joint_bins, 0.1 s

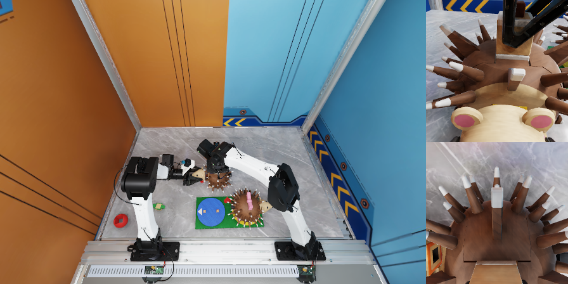R joints 50 126 114 -64 15 45, 346 40 118, 35 1 -94, 5 -100 0, 31. L joints -2 118 51 8 77 56, 346 129 60, 9 -98 -20, -99 -10 4, 60. Camera -124 56 884, 65 0 -76, 0 -100 -1

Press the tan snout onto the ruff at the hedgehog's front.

128 128 128 128 128 128 0 128 128 128 127 128 128 50
